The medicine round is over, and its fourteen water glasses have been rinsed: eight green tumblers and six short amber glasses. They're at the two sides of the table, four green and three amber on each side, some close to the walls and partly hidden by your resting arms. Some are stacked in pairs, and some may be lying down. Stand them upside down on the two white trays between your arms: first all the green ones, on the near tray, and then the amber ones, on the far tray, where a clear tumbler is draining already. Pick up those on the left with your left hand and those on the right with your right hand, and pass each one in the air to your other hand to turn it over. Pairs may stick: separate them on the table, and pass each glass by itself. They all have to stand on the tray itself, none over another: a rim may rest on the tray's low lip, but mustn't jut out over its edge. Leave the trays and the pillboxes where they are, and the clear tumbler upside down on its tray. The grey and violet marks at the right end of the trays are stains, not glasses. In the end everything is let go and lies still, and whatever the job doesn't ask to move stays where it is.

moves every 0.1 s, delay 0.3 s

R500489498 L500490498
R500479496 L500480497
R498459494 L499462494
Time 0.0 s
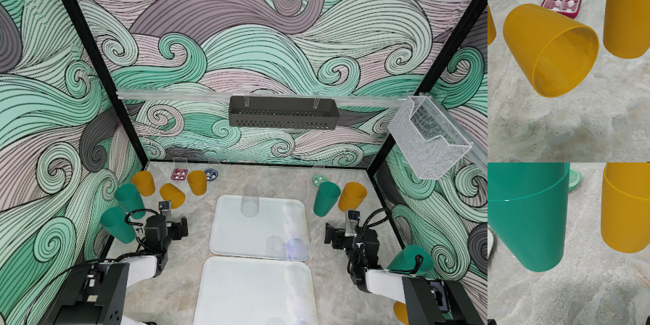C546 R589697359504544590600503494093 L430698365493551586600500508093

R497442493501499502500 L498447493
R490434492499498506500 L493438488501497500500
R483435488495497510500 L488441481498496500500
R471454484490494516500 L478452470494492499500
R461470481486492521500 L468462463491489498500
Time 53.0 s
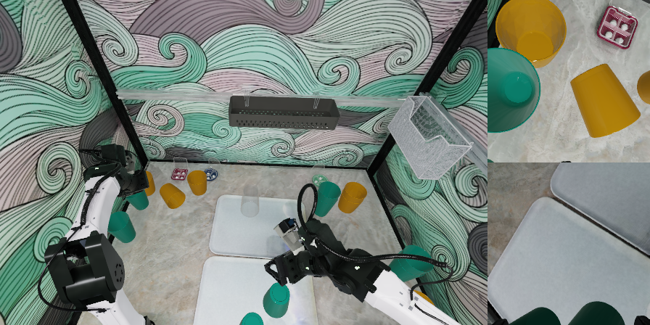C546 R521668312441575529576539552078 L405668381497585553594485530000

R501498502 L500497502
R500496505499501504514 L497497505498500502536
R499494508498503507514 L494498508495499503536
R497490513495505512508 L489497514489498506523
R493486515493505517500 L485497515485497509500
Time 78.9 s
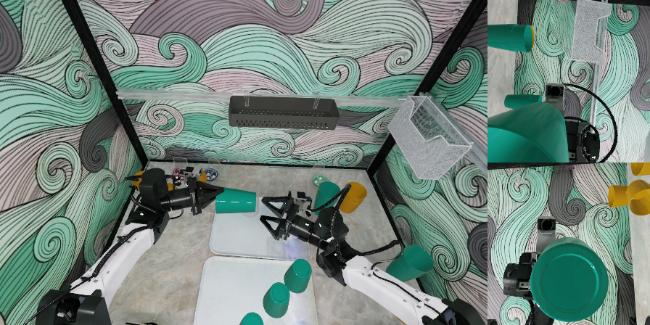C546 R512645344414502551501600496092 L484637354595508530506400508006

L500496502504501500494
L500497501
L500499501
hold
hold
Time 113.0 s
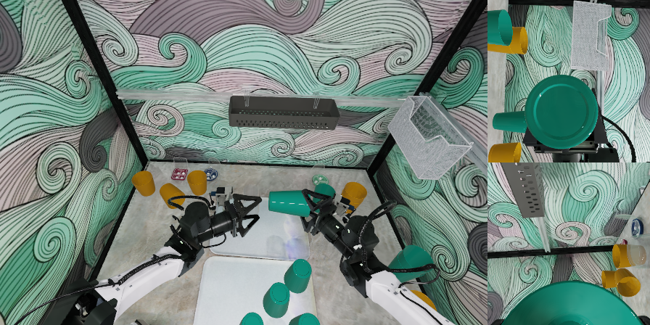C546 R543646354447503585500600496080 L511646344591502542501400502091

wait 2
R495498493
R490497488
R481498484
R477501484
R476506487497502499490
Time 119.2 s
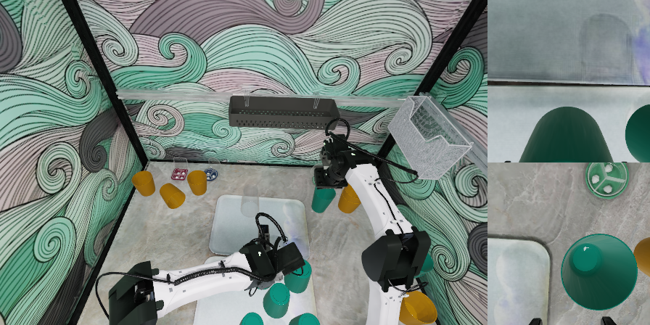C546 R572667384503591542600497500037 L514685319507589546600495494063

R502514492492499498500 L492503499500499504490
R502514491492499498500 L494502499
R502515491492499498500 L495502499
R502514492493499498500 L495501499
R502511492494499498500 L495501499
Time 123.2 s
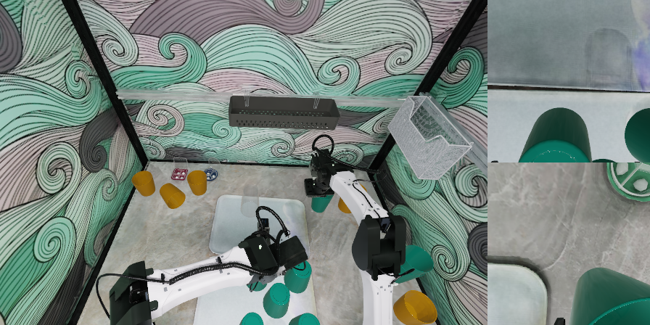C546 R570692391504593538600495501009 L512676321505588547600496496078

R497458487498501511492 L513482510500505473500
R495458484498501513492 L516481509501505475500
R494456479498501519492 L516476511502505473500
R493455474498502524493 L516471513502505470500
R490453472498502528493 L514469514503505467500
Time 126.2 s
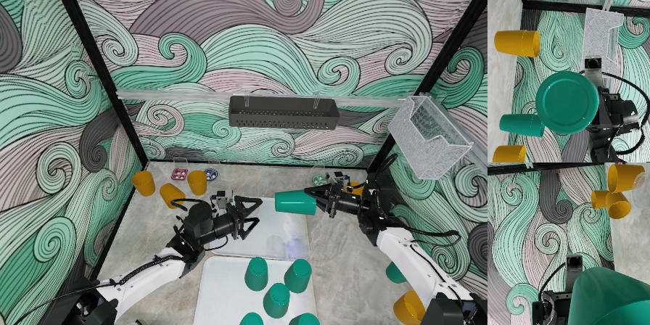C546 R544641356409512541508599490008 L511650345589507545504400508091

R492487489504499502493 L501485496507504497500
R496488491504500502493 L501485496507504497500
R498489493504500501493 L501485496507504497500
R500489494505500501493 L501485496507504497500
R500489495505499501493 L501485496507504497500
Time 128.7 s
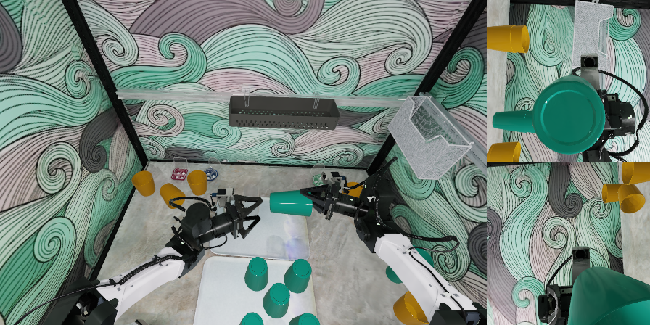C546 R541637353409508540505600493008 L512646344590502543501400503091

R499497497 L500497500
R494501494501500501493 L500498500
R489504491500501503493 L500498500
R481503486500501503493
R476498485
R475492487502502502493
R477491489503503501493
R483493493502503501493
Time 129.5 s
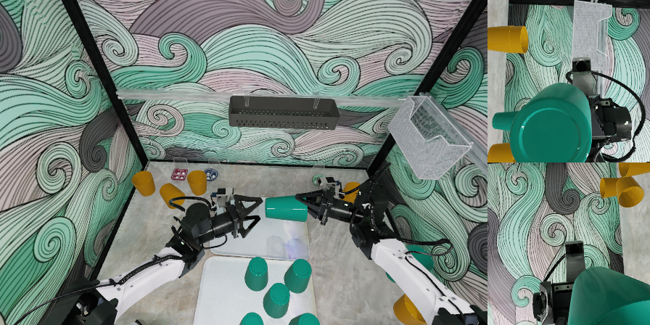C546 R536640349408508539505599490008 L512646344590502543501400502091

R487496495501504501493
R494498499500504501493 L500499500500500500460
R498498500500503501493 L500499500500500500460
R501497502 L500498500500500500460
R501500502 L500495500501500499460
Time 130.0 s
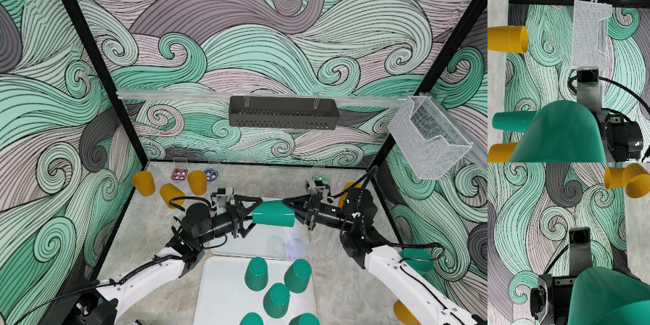C546 R526638344408508538505600492008 L512646344590502543501400502082

R501500502 L500495500501500499460
R501500502 L500495500501500499460
R501500502500502501529 L500495500
R502500502500502501529 L500495500
R502500502500502501521 L500496500
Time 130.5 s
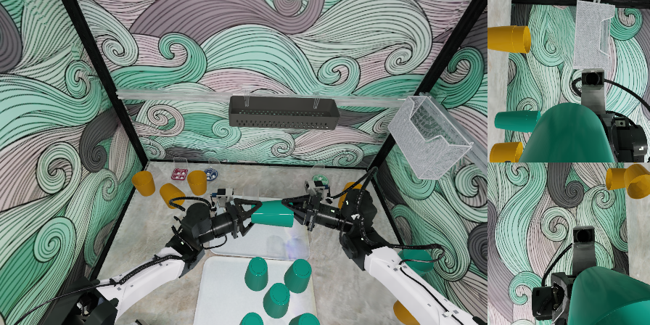C546 R526638344408507539504600493008 L511647344590503543502400503063

R502500501 L500496500
R513500499 L490496497501500501490
R524500497 L479496494501500502490
R536501493500501498500 L477498488502501507490
R543503490499501495500 L483503481501502512490
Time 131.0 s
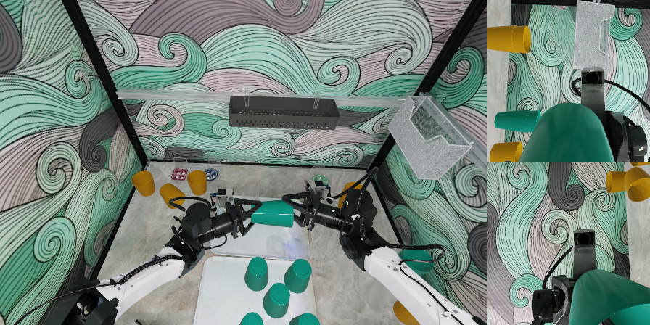C546 R526638345409507540504600492035 L511647344590503543502400503063

R540506486499500493500 L491510478500503516490
R538513481497502487500 L494517475498503521490
R537517479496504482500 L494518474498503525490
R527513482496502485500 L496512479499502520490
R528513481497503483500 L495511477500502522490
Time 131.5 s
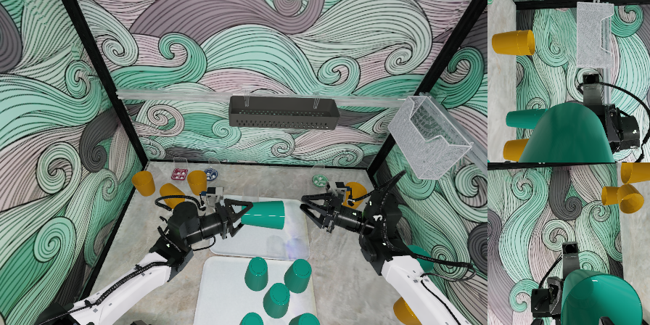C546 R541636343412510547507600494035 L504645340590508543510401498063

R531519480495506481500 L494516475499502525490
R539520479495509477500 L493516471499502528490
R542518476496510475500 L490514468500502530490
R543519475496510474500 L488516467500501531490
R543522474495510474500 L485519468500501532490
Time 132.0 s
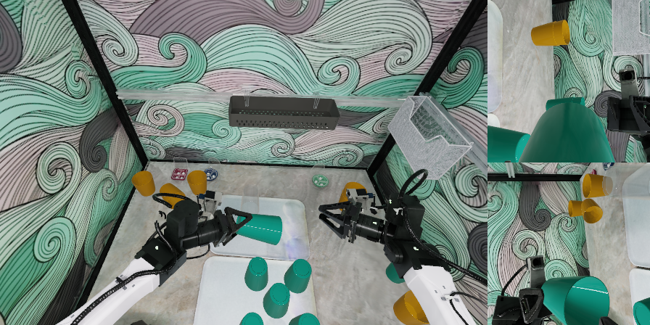C546 R553639337420528553527596490035 L502647333586530541535406495063

R543522474494510474500 L483521468500500533490
R543520475494510474500 L481521469500500534490
R544518475494510474500 L480519469501499534490
R544517475495510475500 L478517470501499534490
R544516475495510475540 L477518472501498534490
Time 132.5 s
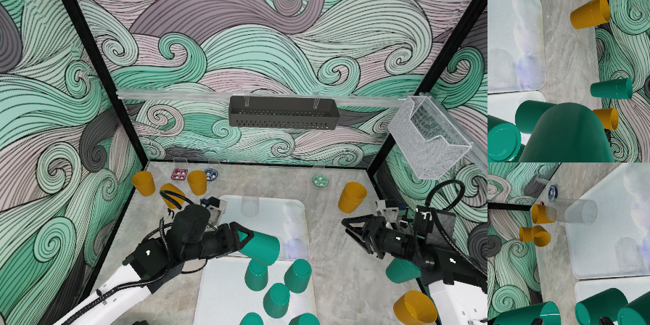C546 R570644329443551564553583480035 L500648321575554539562423488063

R543515476495510475540 L475520474501498535490
R543514477495509475539 L474523475502497535490
R544513477495510475518 L473524476502497535490
R545513477496510475510 L475532479503496535490
R545514477495510475500 L476538483503496535490
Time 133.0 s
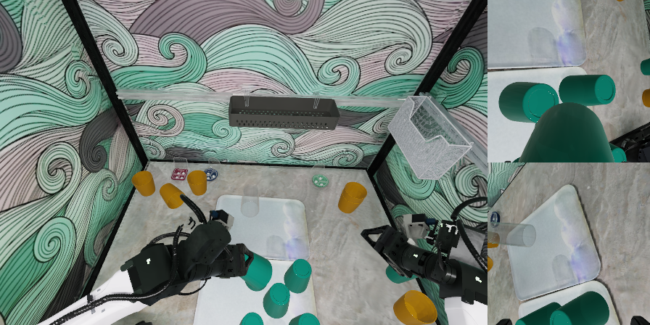C546 R588650319475569568573560466082 L497651308552576539585452480063

R540516480495509478500 L479545491504495530490
R535517483494508481500 L482548497504495525490
R532515487495507483500 L484551501504495522490
R524510492497505488500 L487538502504496517490
R526510494498505487500 L492535504504497512490
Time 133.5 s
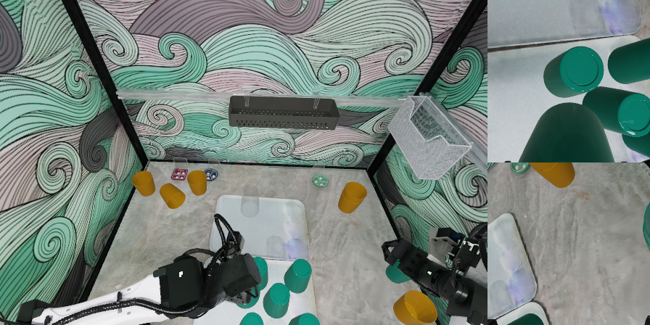C546 R602652312505574568581537454092 L496662301528587541595480476063

R528511495498506486500 L493534505504497508490
R530513495498507485500 L493538505504498508490
R522508498498505489500 L493529503503498508490
R522507501499505489500 L493521503503498506490
R522509504499505490500 L493515503504498505490
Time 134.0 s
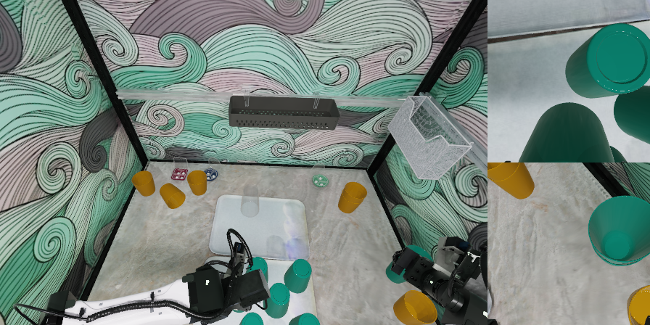C546 R611656307523573564582520447092 L495677301515589542597494477063

R521512504499505490500 L490517502503498506490
R520510504500505491500 L488517501503498507490
R515505504501504493500 L488514500502498507490
R512504505501503494500 L488510500502498507490
R510504506500502495500 L487508500502498507490
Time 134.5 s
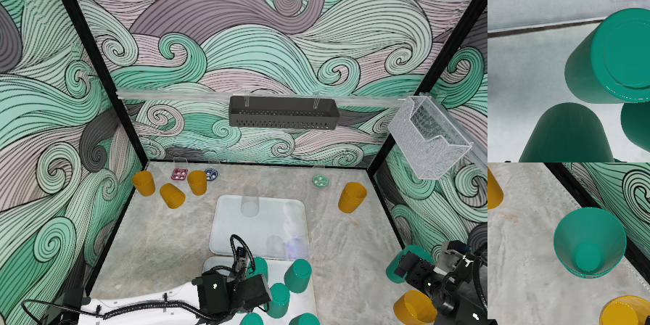C546 R618660307536571560580509441092 L496684302515589543597494477063

R509506507500502496500 L487507500502498508490
R508507507500502496500 L486508499502498508490
R508507507500502496500 L485508499502498508490
R507506505500502497500 L485507499502498508490
R505504504 L485507499502498508490
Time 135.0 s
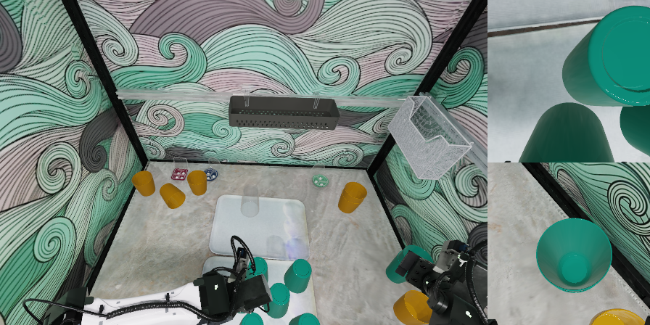C546 R622663308544568559579502439092 L497685302516589543597494477063

R504502503 L485507499502498508490
R502503502 L485507499502498508490
R502503502 L485507499502498508490
R501504501 L486507499501499508490
R501504501 L489505499501499506490
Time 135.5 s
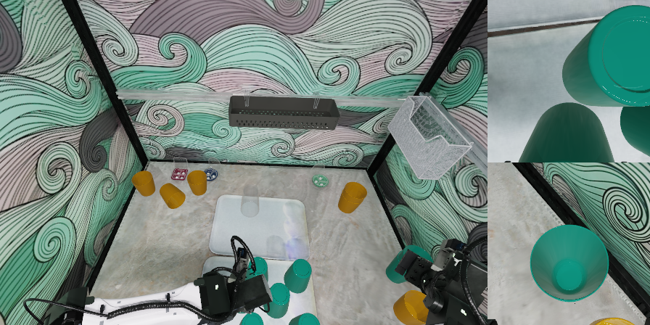C546 R623663309547567558578499438092 L497685302516589543597494477063

R501504501 L492503499500499504490
R501504502 L495501499
R501504502 L495501499
R501504501 L496501499
R501504501 L496501499
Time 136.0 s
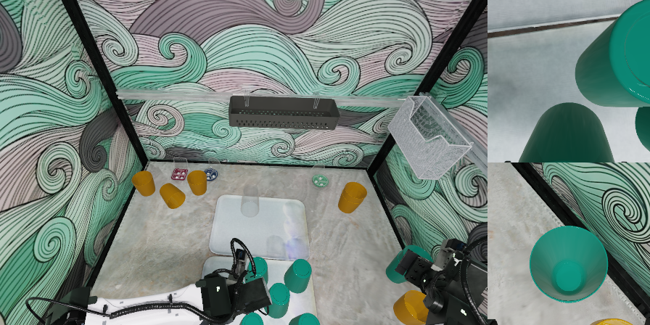C546 R623663309547566558578499438092 L494687302511589545598499479063

R501504501 L496501499
R501504502 L496501499
R501504502 L497501499
R501504502 L497501499
R501504501 L497501499
R501504501 L498501499
R500504501 L498501499
R500503501 L498501499
R500503501 L498501499
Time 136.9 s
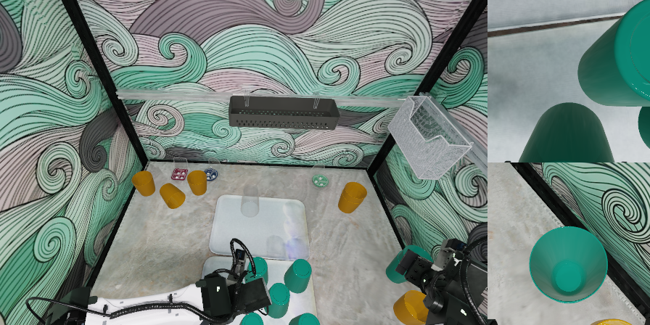C546 R623663309547566558578499438092 L494687302510589545598500479063

R500503501 L498501500
R500503501 L498501499
R500503501
R500503501
R500503501
R501502501
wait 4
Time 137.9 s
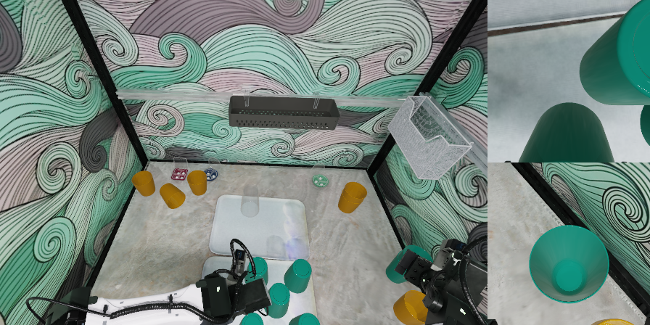C546 R623664309547567558578500438092 L493687302509589545598501479063

R503508504 L499504500
R506516509 L498509500
R511527515 L499507500
R514531520 L502503501
R514524520 L504500502
R518516525504500498500 L504500502501500498516
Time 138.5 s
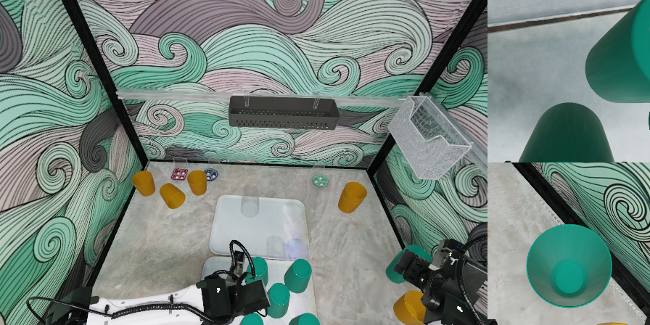C546 R624668310546568557578500437092 L492689302507589545598503479063

R522512530505500497500 L504499502501500498516
R523504531505500497500 L504499502501500498514
R520500527505500497500 L504499501
R513492518505500497500 L504489500
R509486512505500497500 L503478499
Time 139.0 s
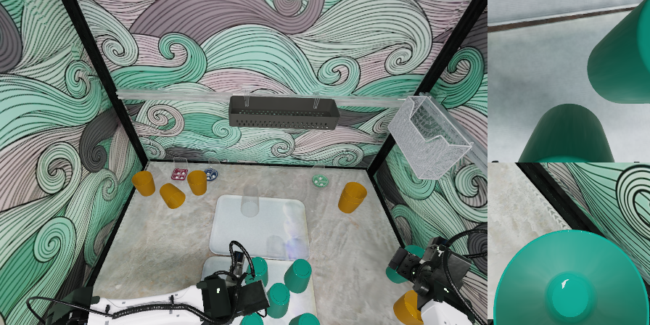C546 R630681318544571555578500437092 L492689302507589545598503479078

R506484507505500497500 L504463499500500496500
R505486506504500498500 L505451500500500494500
R504487505503500498500 L503451500500500494500
R504487504503500498460 L502456506499499488500
R504486504503500498460 L502463512497499482500
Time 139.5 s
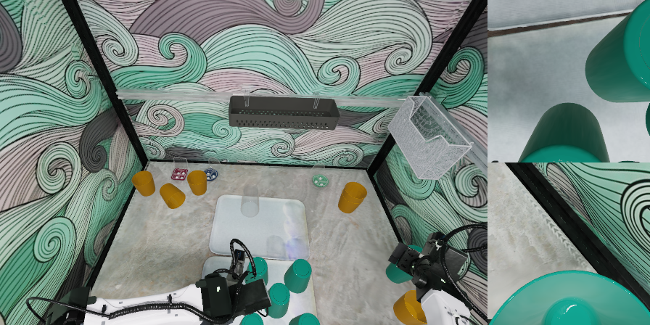C546 R634683322545570556578500437092 L492684302508589545598502479078

R504486504504500498460 L505470517496499477500
R503485504504500498460 L511473521496500473500
R503470503506500496460 L519476521497503470500
R502455503508500494490 L522479521498504470500
R503456503508500494490 L524478520498505469500
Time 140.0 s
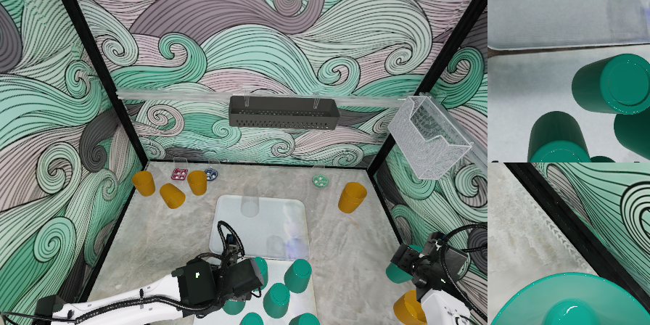C546 R634683322545570556578500437080 L492671306520587545598486484078

R504462504508500495490 L526475521499505467500
R503477503505500497490 L526472522500505466500
R502486502 L526469522501504465500
R502485502503500498490 L527466523503505465500
R503484503503500498490 L527463523503504464500
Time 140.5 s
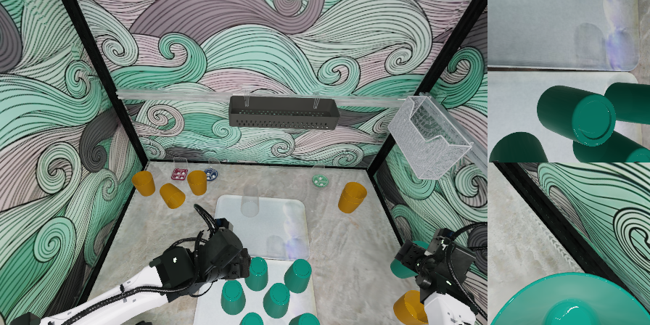C546 R634675323548565559578500437080 L495668315543580541590457491078

R503484503503500498490 L526462524503504464500
R503484503503500498490 L525459524504503464500
R503485503503500498490 L524458524504503463500
R503485503503500498490 L523459525504503464500
R503485503503500498490 L522459526504503464514
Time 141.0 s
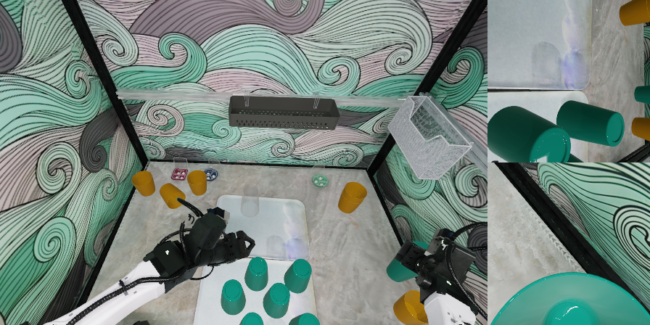C546 R634675322547565559578500437080 L500664324565564540571430497078

R503485503503500498490 L521458525505503464514
R503485503503500498490 L519456523506503465508
R502487502503500499490 L516455521507503468500
R501492501 L513456517508503472500
R499497500 L511458513508503475500
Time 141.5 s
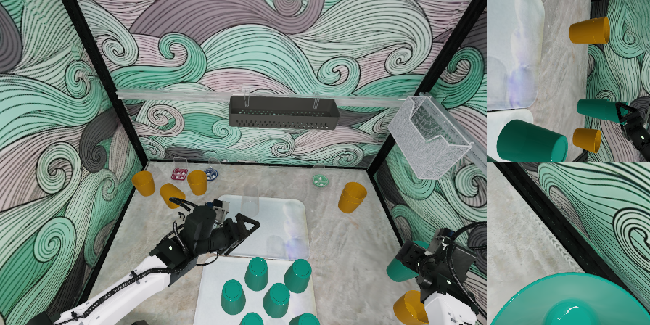C546 R634674323548565559578500437080 L505660334581541542543410504091

R499498500 L508462510508504479500
R499498500 L506465508508504481500
R499498499 L505468507508503483500
R499498499 L503472504507503486500
R499498499 L503473504507503487500
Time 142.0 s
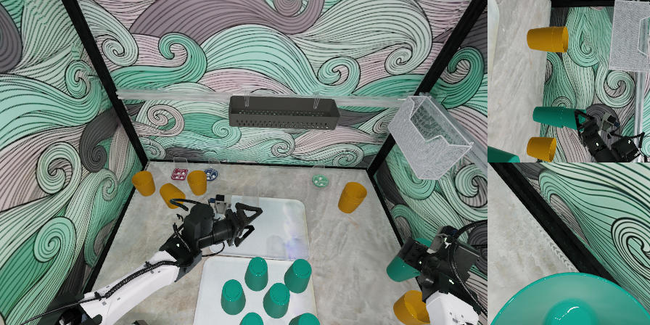C546 R634672323548563560578500437080 L510654341588521544520402507091

R499498500 L503474504507503487500
R499498500 L502476503507503489500
L501479501507503492500
L499479499508504494500
L499480499508504495500
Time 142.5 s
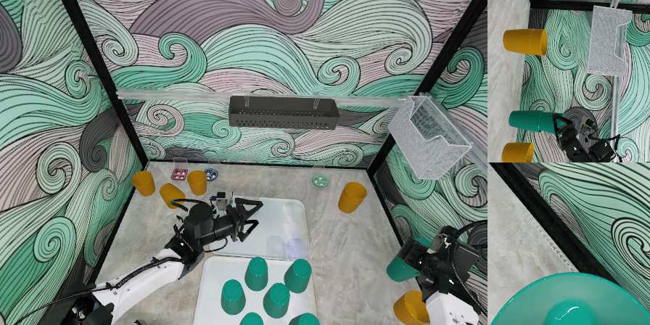C546 R634672323548563560578500437080 L511651343589510545508401508091

L499482498507504495500
R499498500 L500483498507504496500
L500484498507504496500
L500484498507503496500
L500484498507503496500
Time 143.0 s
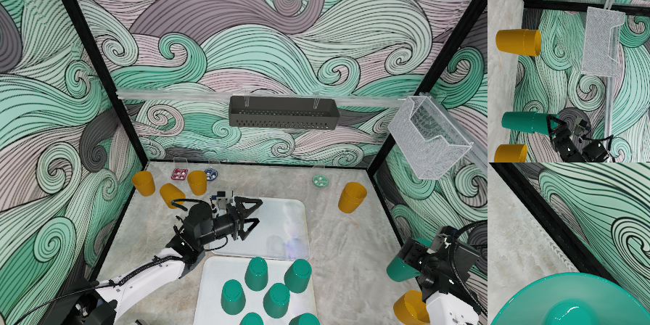C546 R634672323548563560578500437080 L511650344589508545505400508091

L500484498507503496500
L500484498507503496500
L500485498507503496500
L500485498507503497500
L500486498507503497500
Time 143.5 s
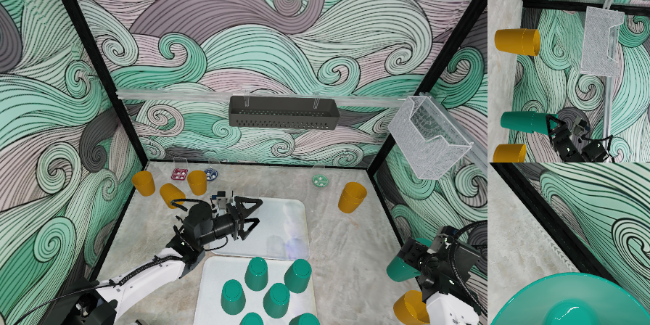C546 R634672323548563561578500438080 L511650344589507545504400508091

L500486498507503497500
L500486498507503497500
L500486498507503497500
L500486498507503497500
L500486498507503497500
L499487498506503497500
L499490498505503498500
L500493498503502499500
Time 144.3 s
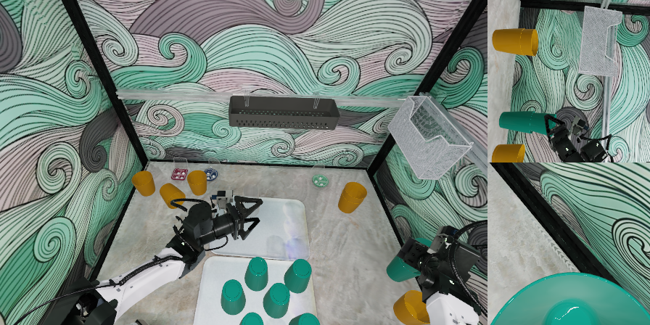C546 R634672323548563561578501438080 L512649344589506545503400506091

L500496498
L500496499
L500496499
L500496499
R500489500 L500496500
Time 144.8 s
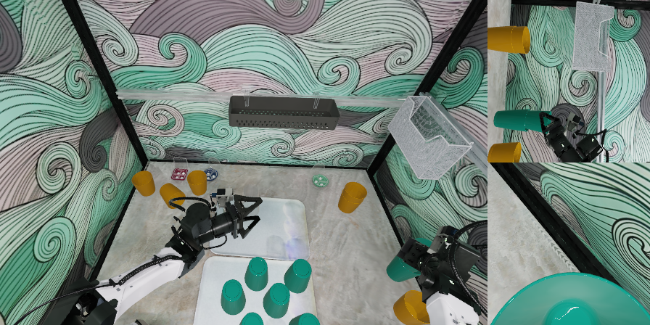C546 R634672323548563561578501438080 L511647344590503543501400504091

R500478499 L500496499
R498465497502500498490 L500496500
R495461493505500496490 L500496500
R494470491504500496490 L500496500
R488472492505499499490 L500496500
R483472495506498502490 L500496500
R485480497505498503490 L500496500
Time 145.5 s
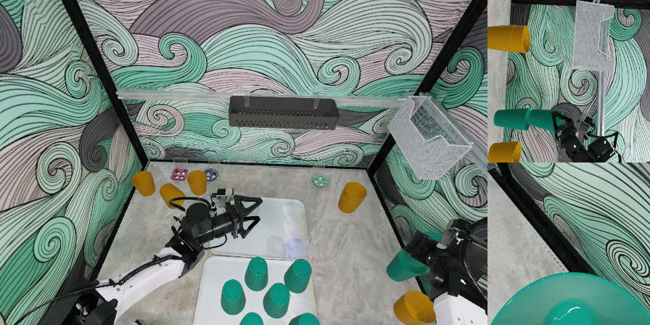C546 R634657323551556565578501438080 L511647344590503543501400504091

R474490504505495510490 L500496500
R466501511503492517490 L500496500
R458507516503490523490 L500497500
R455507518503490526490 L500497500
R454508518503490527490 L500497500
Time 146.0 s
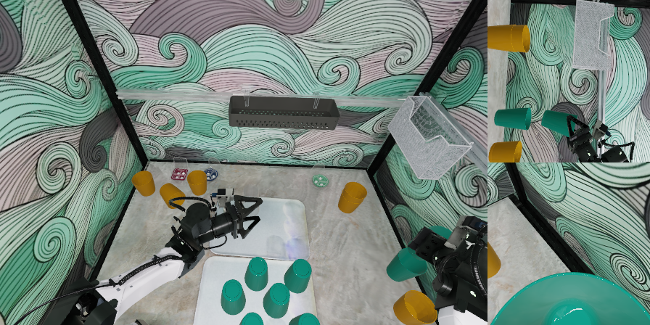C546 R629648322549552570579507440080 L511647344591503542501400503091

R453507518503490528490 L500497500
R453505518503490528490 L499497500
R453504518504490528490 L500497500
R453503518504490528490 L500497500
R453502518504490527490 L500497500
